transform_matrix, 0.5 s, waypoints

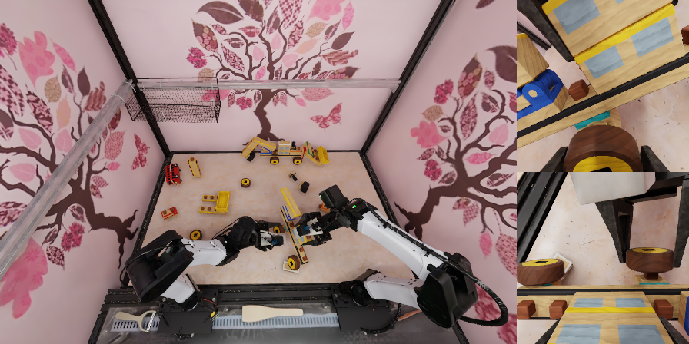R 182 -105 147, -2 64 -77, 93 29 22, 63. L 215 -19 105, 37 -84 -39, -79 -5 -62, 51. Camera -123 63 887, 63 -1 -77, -2 -100 0
right matrix: -0.364 0.931 -0.020 0.182 0.708 0.291 0.643 -0.105 0.605 0.221 -0.765 0.147; gripper: 0.063
left matrix: -0.499 -0.785 0.366 0.215 -0.535 -0.053 -0.843 -0.019 0.682 -0.617 -0.394 0.105; gripper: 0.051

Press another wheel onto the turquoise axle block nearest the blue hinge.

right matrix: -0.374 0.927 -0.023 0.181 0.695 0.296 0.655 -0.103 0.614 0.229 -0.755 0.149; gripper: 0.050
left matrix: -0.508 -0.778 0.370 0.222 -0.517 -0.068 -0.853 -0.031 0.689 -0.625 -0.368 0.111; gripper: 0.038
